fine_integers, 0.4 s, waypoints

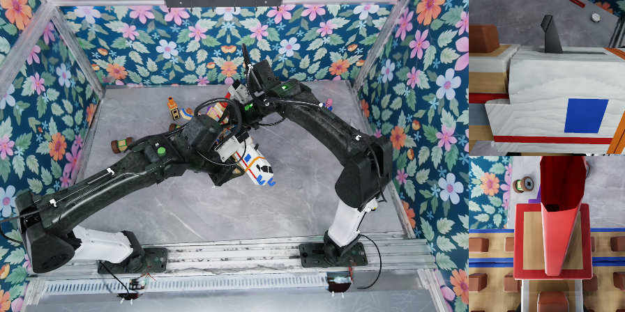R 333 21 254, 9 72 -69, 20 -69 -69, 32. L 188 -12 255, 20 -67 -71, -87 -45 18, 32. Camera -148 10 877, 51 -2 -86, -3 -100 1
33263,2059,25360,-23321,-1924,-2113,3241,18785,-1226,25529,21797,-12221,7430,3240

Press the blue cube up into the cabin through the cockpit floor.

33132,1719,28083,-22735,-1641,-2300,0,18332,-407,23736,22387,-12246,6652,0
